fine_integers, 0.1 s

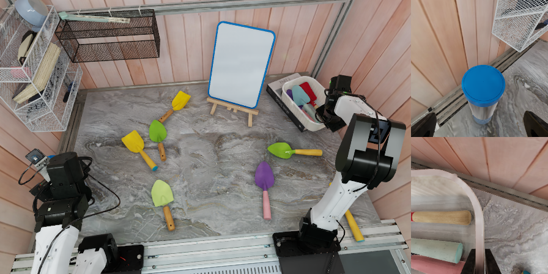R 398 -499 97, 31 -39 -87, -92 -37 -16, 7. L 214 425 216, 59 68 -44, 75 -66 -1, 90. Camera -116 1 846, 55 -2 -84, -8 -100 -2
39837,-49922,9684,23694,-16767,7435,658,21397,42464,21624,-21374,-9658,-13267,9023

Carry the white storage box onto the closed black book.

39325,-49858,9179,23742,-16720,6999,0,21199,41571,19710,-22307,-9507,-12864,9084
